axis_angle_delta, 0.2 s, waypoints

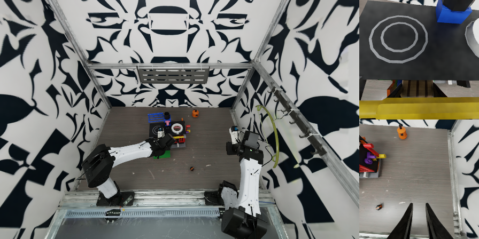R 238 -349 208, 62 4 -79, 7 -100 0, 25. L 311 53 109, 66 4 -75, 9 -100 2, 56. Camera -129 -46 891, 63 -2 -77, -1 -100 1

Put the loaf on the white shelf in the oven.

right position: 0.0 0.0 0.0; rotation: 0.47 -0.73 0.50 0.1; gripper: 2.5
left position: -0.1 0.2 -0.4; rotation: 0.34 0.67 -0.66 0.8; gripper: 1.5
